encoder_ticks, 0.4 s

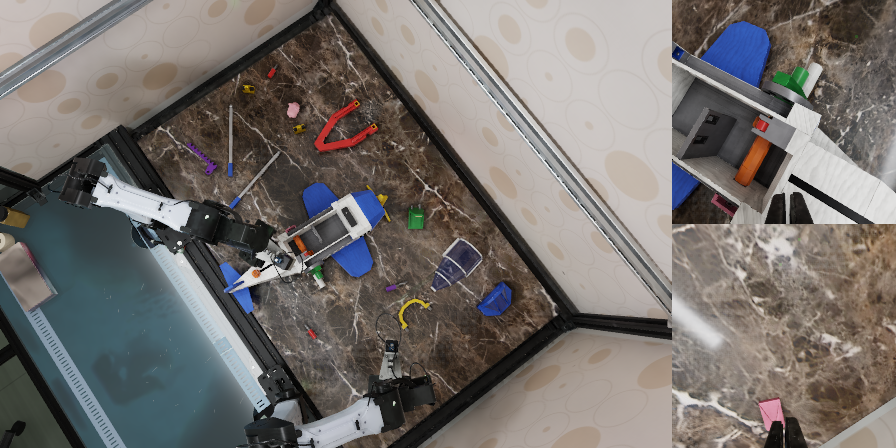R joints -22 84 56 -54 2 -73, 246 -410 92, 10 -7 -99, 75 -65 12, 3. L joints -53 79 54 -29 0 15, 215 17 152, 35 -47 -81, -90 -40 -15, 3. Camera 262 -157 1346, 9 12 -99, 81 -59 0
1803,3006,2684,1438,2076,1218,3,1441,2941,2661,1718,2051,2221,3

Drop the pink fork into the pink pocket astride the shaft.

1741,3054,2710,1376,2223,1044,46,1441,2941,2661,1718,2051,2221,2
